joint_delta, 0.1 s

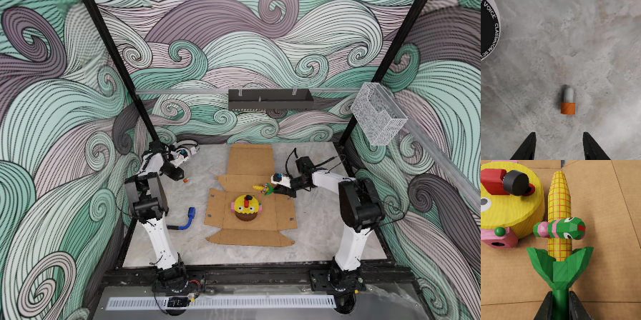R joints 11 111 69 -28 -44 -67, 374 -110 64, 11 72 -68, 99 -9 6, 14. L joints 16 123 99 -52 17 49, 469 383 73, 31 -21 -93, -58 -81 -1, 42. Camera -128 62 890, 65 0 -76, -1 -100 -1

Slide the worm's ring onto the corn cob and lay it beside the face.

R514526471545494522486 L507517526449514554501
